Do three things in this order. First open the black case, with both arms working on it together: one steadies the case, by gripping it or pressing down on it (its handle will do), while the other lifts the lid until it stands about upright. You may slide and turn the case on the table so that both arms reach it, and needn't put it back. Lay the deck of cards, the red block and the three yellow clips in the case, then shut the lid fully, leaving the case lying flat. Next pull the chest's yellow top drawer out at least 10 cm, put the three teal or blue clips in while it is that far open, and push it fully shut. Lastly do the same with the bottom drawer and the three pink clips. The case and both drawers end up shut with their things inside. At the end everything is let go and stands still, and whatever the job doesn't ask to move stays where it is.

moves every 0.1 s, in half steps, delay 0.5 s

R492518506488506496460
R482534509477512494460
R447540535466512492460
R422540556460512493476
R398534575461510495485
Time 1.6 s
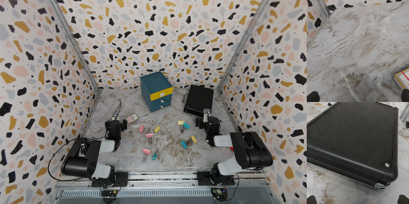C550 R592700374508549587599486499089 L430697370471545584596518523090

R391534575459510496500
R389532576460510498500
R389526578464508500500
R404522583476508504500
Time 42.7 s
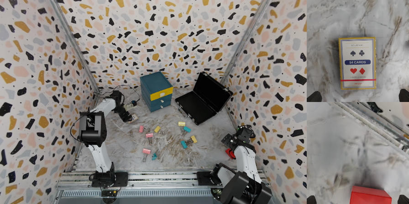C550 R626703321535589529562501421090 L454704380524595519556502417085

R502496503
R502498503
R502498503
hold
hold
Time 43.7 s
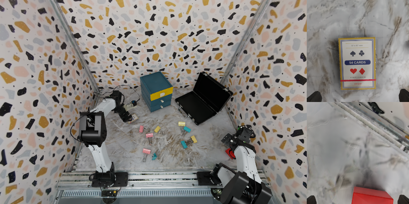C550 R626703322535589530562502422090 L454704380524595519556502417085

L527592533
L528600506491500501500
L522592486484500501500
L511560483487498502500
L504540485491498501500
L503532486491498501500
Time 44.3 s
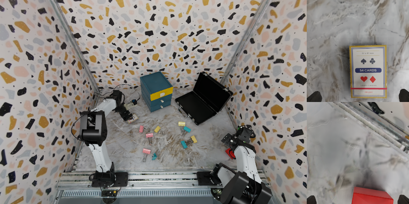C550 R626703322535589530562502422090 L455706385524594525556508417085

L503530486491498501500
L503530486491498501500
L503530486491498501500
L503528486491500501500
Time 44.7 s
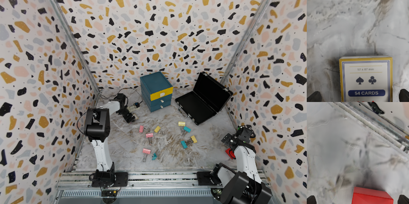C550 R626703322535589530562502422090 L458715385525594522555505417085

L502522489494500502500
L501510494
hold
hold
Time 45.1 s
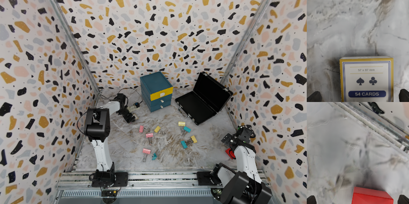C550 R626703322535589530562502422090 L458716385525594522556504417085

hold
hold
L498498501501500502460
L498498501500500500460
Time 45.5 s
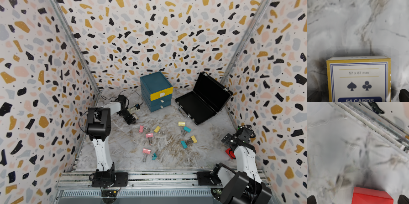C550 R626703322535589530562502422090 L459720383525595518556501417085

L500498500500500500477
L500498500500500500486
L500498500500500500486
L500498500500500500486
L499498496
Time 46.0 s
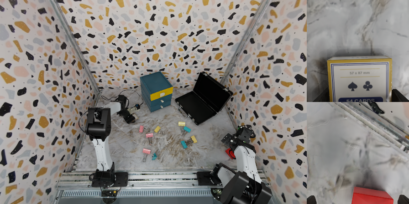C550 R626703322535589530562502422090 L458720383524595518556502417063

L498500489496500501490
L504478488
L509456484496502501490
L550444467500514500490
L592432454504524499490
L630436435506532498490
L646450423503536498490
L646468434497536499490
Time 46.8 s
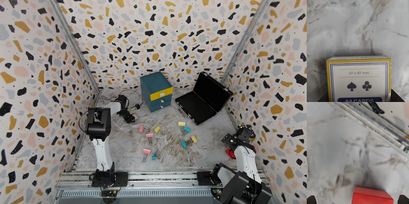C550 R626703322535589530562502422090 L458720383524595518556502417058

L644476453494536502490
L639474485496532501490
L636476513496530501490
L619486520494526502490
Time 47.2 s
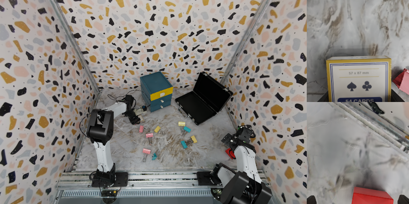C550 R627703322535589530562502422090 L470714377525596515546502411058

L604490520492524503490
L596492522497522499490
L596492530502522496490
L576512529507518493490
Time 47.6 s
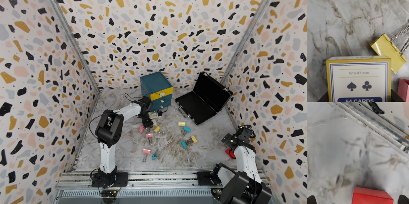C550 R627703322535589530562502422090 L500710367527596507522501403058

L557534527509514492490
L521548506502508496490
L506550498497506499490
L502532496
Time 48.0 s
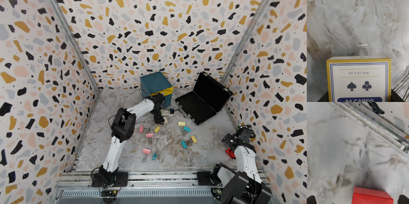C550 R627703322535589530562502422090 L519710373528596504510501401058

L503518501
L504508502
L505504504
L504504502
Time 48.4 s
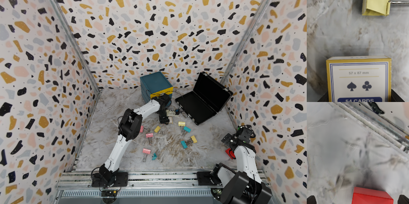C550 R627703322535589530562502422090 L527715375529596504504503400058

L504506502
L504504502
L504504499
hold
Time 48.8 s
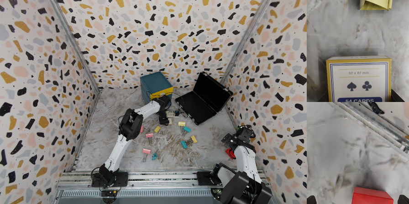C550 R627703322535589530562502422090 L527717375528596503504502400058

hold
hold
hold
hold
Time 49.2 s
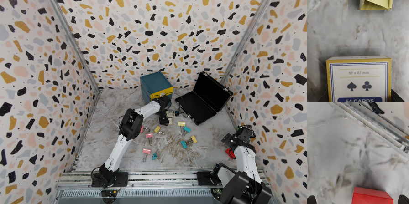C550 R627703322535589530562502422090 L527718375529596503503502400058

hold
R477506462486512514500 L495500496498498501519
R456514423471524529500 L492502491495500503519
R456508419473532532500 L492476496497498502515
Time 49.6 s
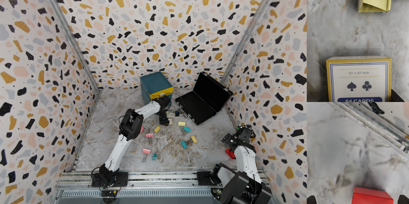C550 R627703322535589530562502422090 L528718375530595503502502400058

R462504424478534529500 L494448502499498503500
R478500452488524518500 L486414514509488496500
R490498478496514508500 L478384524519476490500
R495502489498506504500 L448394513519464490500
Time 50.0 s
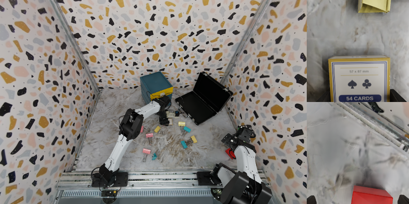C550 R626702322534589529562502421090 L528718375530595503502502400061

R494504492 L431400512521456488500
R494504492 L411418504521448491500
R494504492 L398438498516442494500
R494504492 L374448480512432497500
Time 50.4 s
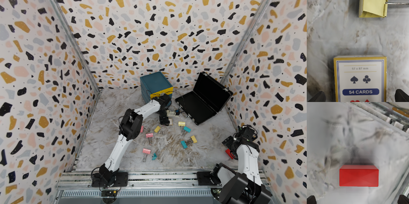C550 R622701314526595517549502413090 L528714375531595503503502400076

R493504493 L359446471511424498500
R493504493 L340446457509418499500
R494504494 L331446451507414500500
R497502495 L328454444506412501500
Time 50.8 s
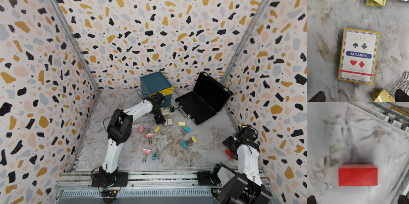C550 R622701313526595517548503412090 L517704372533594513521506402076

R498502497 L325464436502412503500
L328470429499412503500
L327474420497414502500
L330476418497414502500
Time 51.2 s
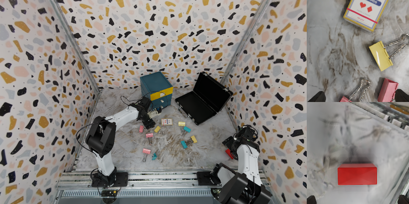C550 R622701313526595517547503412090 L493700363526594522552505415076

L337476416496416501500
L342476420497418499500
L344476421497420499500
L349476427498424501500
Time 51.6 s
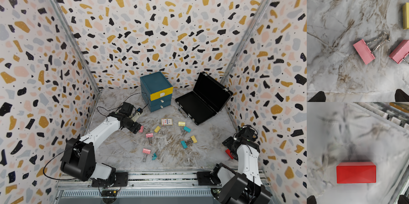C550 R622701312525595516547502412090 L469694354517594531579505439076

L358474434500430500500
L389478449501446502500
L417474466503460505500
L458474484504482507500
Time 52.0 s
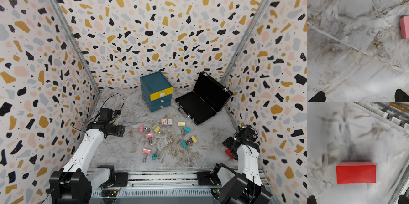C550 R622701312525595516547502412090 L439689343503593538599503484076

L479474494507492507500
L488478496504496507500
L491480497504498507500
L491480497504498507500
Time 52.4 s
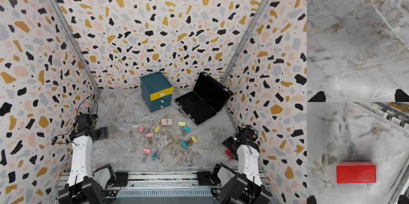C550 R622701312525595516547502412090 L417686334491593536598501521076

L491480497504496507500
L491482497503496505500
L493488497
L493496497
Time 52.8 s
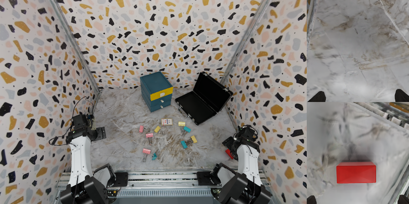C550 R622701312525595516547502412090 L413685332489593536596501528076

L496502498
hold
hold
hold
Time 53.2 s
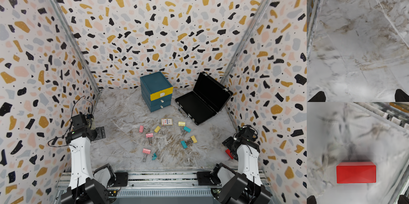C550 R622701312525595516547502412090 L412683332487592538596502528076

hold
hold
R518506524510498493500
R538512549520496487500
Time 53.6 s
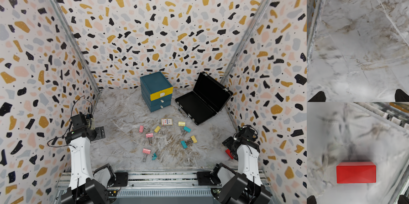C550 R622701312525595516547502412090 L412683332486592538596503528076

R544542548517496489500
R540564538511496491500
R518572509498498501500
R502564492492498506500
R502532496
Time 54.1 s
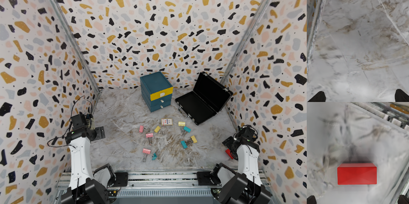C550 R622701313526595517547503412090 L412683332486592538596503529076

R506514501
R505504504
R504502502
hold
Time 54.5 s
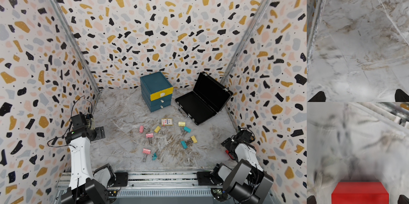C550 R626712316526595517548503412090 L412683332486592538596503529076

hold
R499504498
R499504498
R499504498
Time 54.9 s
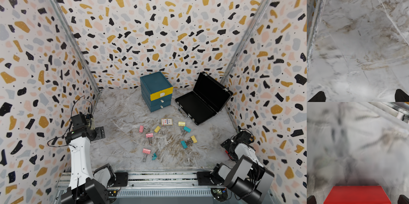C550 R626715315525595516548502412090 L412683332486592537596503529076

hold
hold
hold
R500500500500500500460
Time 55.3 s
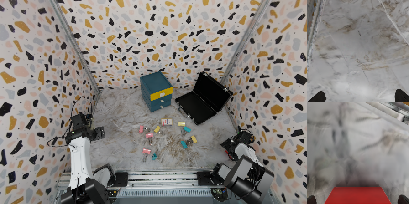C550 R626715315526595516548502412090 L412683332486592537596503529076

R500500500500500500460
R500500500500500500474
R500500500500500500486
R500500500500500500486
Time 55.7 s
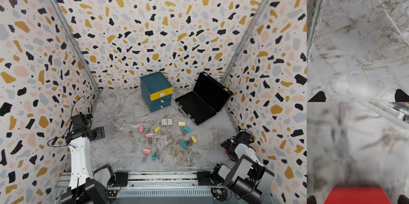C550 R626716315525595516548502412090 L412683332486592537596503529076

R500500500500500500486
R494502492497500502490
R487506484493500504490
R485484481489502505490
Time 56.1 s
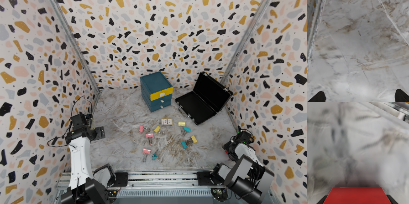C550 R626716315525595516548502412060 L412683332486592538596503529076

R483464478486504504490
R472440519488504501490
R467420565494506492490
R451418611501504490490
R440426624502510492490
R434440628501514494490
R431448632504516495490
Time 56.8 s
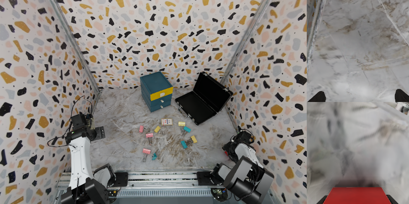C550 R624714313523597513548500412060 L412683332486592538596503529076

R431464635504516495490
R429476636504514495490
R428494634501512494490
R427504632501510494490
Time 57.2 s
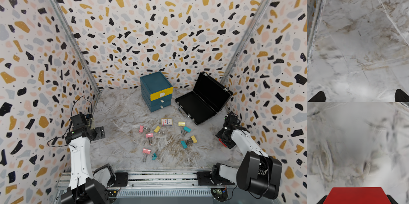C550 R614703334523596515556500417060 L412683332486592538596503529076

R426514635503508493490
R428518637506506494490
R447532605508506494490
R468542571508506494490
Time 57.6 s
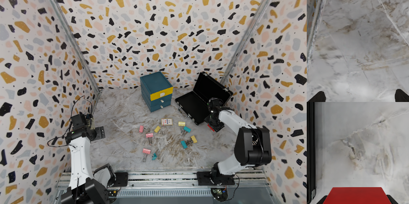C550 R602699355522596517556502417060 L412683332486592538596503529076

R494544521500508493490
R504540502497506492490
R507520500499506491490
R507508500502504492490
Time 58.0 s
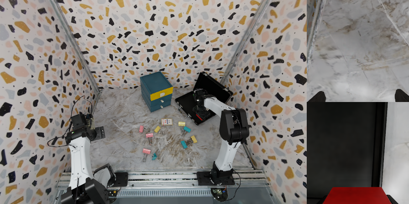C550 R588703380521596518556504417060 L412683332486592538596503529076

R508504497499504491490
R509504496499504491490
R508504494497504492490
R508504494497504492490
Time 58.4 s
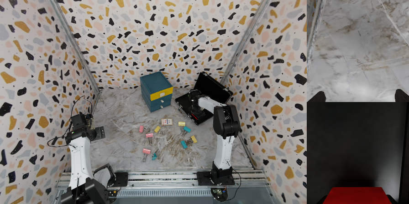C550 R583712386521596518555504417060 L412683332486592538596503529076

R507504496497502492490
R507502496498502494490
R502500496
hold
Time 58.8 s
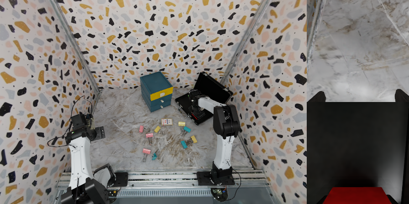C550 R583712387521596519555505416060 L412683332486592538596503529076

hold
hold
hold
hold
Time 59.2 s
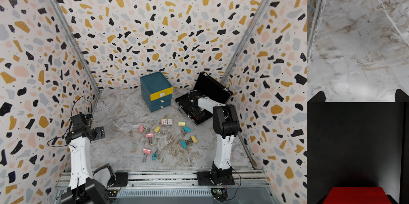C550 R584713387524595518553503415060 L412683332486592538596503529076

hold
hold
R501500494496500501519
R501500487493500500519
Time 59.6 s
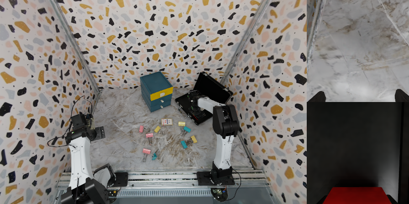C550 R584713386525595518553502415060 L412683332486592538596503529076

R502476484491498501514
R501452483491498501500
R478414503498476504500
R456384520507454507500
R426396525511422509500
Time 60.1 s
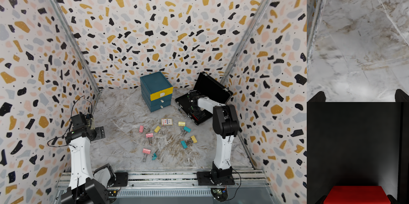C550 R584713386525595517553501415070 L412683332486592538596503529076

R404418525515400512500
R399456507506386508500
R402488490496380505500
R403500480491376504500
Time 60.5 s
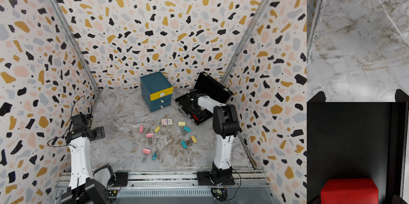C550 R584709384526596513556496418077 L412683332486592538596503529076

R404498478492376506500
R403488480496374508500
R403482480497374509500
R405480479495374511500
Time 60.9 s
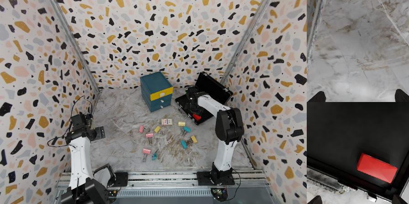C550 R574698385517596524583500444077 L412683332486592538596503529076

R405482476495374511500
R407482475493376512500
R407484475491376511500
R407490473488376511500
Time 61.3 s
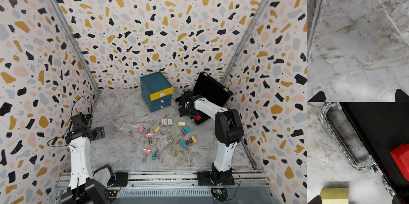C550 R563702379505598518600495498077 L412683332486592538596503529076

R410500466484376508500
R413500466486380507500
R416498471487384509500
R429494487495408511500
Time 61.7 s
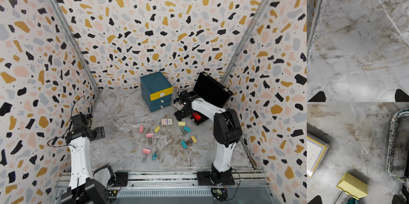C550 R553702375495599512584497554077 L412683332486592538596503529076

R441494498499428513500
R463494498499456513500
R476492497498474511500
R481494493495484511500
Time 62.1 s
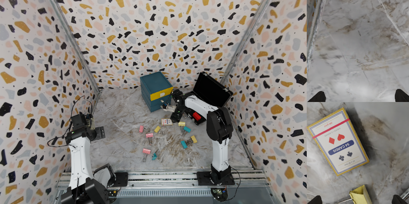C550 R540702374492600501535502594077 L412683332486592538596503529076

R483492492495490511500
R482492495495492511500
R482494495496494512500
R483496497497496509500
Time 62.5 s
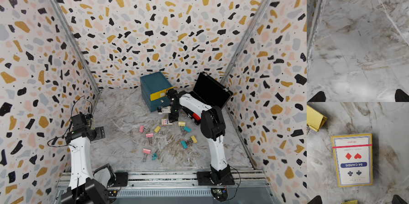C550 R533702375492600499503502600077 L412683332486592538596503529076

R488498496497498507500
R494498499
hold
hold
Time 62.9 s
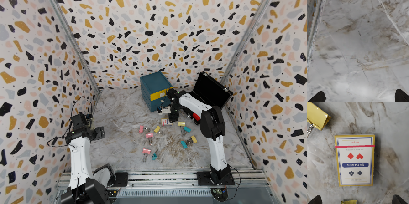C550 R533702375492600498500502600077 L412683332486592538596503529076

hold
hold
R487516516507502503509
R471532529513502506509
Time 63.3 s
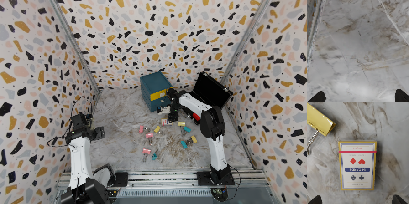C550 R531701374488599496498504600077 L412683332486592538596503529076

R466560525511502505505
R467586512507502503500
R484588491496502498500
R497576481492504496500
R501544487495504496500
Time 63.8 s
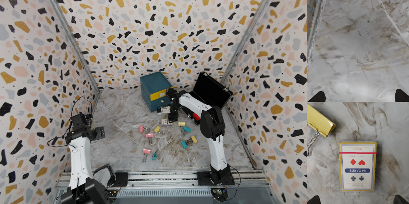C550 R530702375487599497497503600083 L412683332486592538596503529076

R501520494
R500510500
R502510499
R501510497
